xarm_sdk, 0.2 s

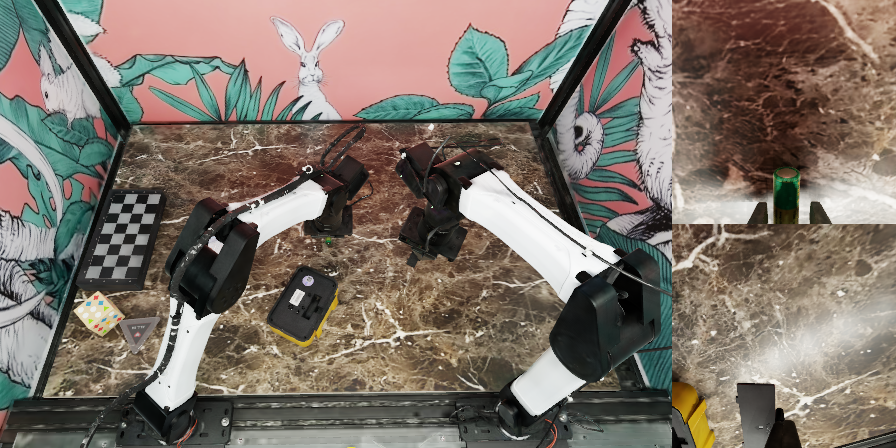R 270 -151 143, 2 3 -100, -50 -87 -3, 1. L 393 27 23, 25 -1 -97, -1 -100 1, 24. Camera -83 20 836, 52 -1 -85, -1 -100 0
right.set_servo_cartesian([269.6, -150.8, 142.9, -178.1, 0.1, -29.7])
right.set_gripper_position(5)
left.set_servo_cartesian([393.4, 27.0, 22.6, 179.6, -14.6, -0.7])
left.set_gripper_position(208)

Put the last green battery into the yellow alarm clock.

right.set_servo_cartesian([269.7, -150.8, 142.9, -178.1, 0.1, -29.8])
right.set_gripper_position(0)
left.set_servo_cartesian([393.0, 29.2, 19.0, 179.6, -14.3, -1.1])
left.set_gripper_position(215)
